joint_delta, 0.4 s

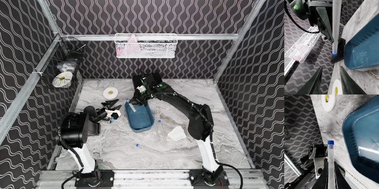R joints 38 127 116 -42 -36 60, 380 117 178, 2 77 -63, -15 -62 -77, 13. L joints 5 105 30 76 56 62, 390 200 156, 63 -78 1, -35 -29 -89, 43. Camera -120 54 886, 62 0 -78, -1 -100 0

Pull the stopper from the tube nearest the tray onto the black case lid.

R506504510508488513487 L493508513492506499499
